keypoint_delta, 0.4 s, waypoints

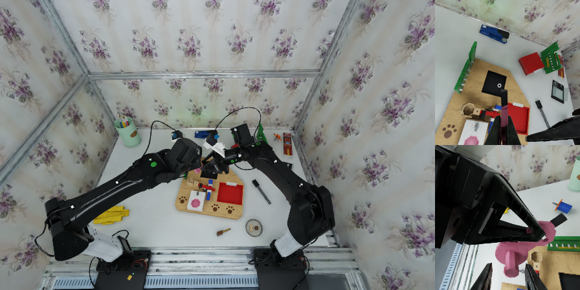R -49 605 405, -92 39 -9, 2 26 97, 34. L -95 599 436, 21 65 73, 92 -39 8, 6. Camera 887, 0 77 64, 100 0 0

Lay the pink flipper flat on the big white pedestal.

R488508499501505509503502500 L500500500495502500505498501
